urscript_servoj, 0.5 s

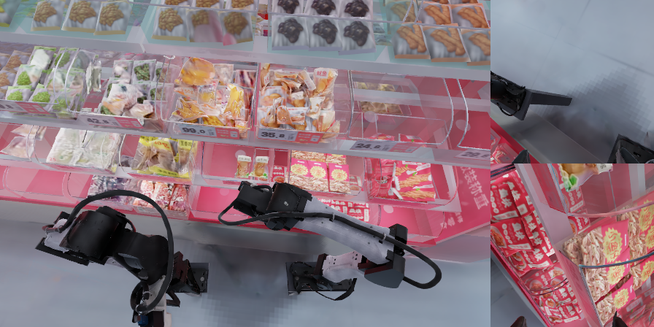R joints 66 80 84 -89 42 1, 196 -85 353, 64 -20 -75, 65 -38 66, 51. L joints -105 40 81 -92 15 53, -70 153 411, -42 -54 -73, -37 83 -40, 51. Camera -113 33 1025, 53 -2 -85, -1 -100 2
servoj([1.1483, 1.3911, 1.4680, -1.5510, 0.7267, 0.0139]) # right
rq_move(114) # right
servoj([-1.8394, 0.6902, 1.4209, -1.5976, 0.2632, 0.9277]) # left
rq_move(113) # left

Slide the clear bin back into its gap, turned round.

servoj([1.1515, 1.4126, 1.4730, -1.5607, 0.6674, 0.0225]) # right
rq_move(111) # right
rq_move(110) # left
